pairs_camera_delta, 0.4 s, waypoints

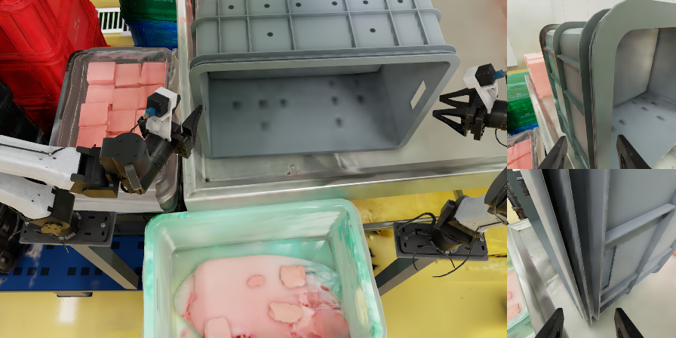R 405 -134 913, -81 -22 54, 50 -75 44, 46. L -129 -123 833, 45 -79 42, 89 42 -16, 47. Camera 938, 2 -45 -89

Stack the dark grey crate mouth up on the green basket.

R: position x=-22 y=-4 z=+13 rotation rx=+6.8 ry=-11.0 rz=-1.1 grip=-1 | L: position x=+17 y=-23 z=+4 rotation rx=-0.1 ry=+2.8 rz=+0.0 grip=-1
